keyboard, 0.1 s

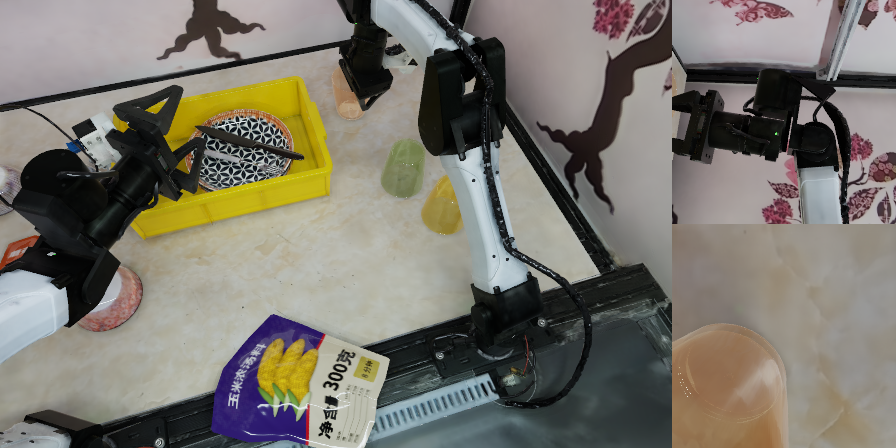R 50 631 657, -6 99 12, 38 13 -91, 45. L -200 441 408, 44 -2 90, -3 -100 -1, 91. Camera 711, 0 87 50, 100 0 0

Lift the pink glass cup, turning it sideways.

-
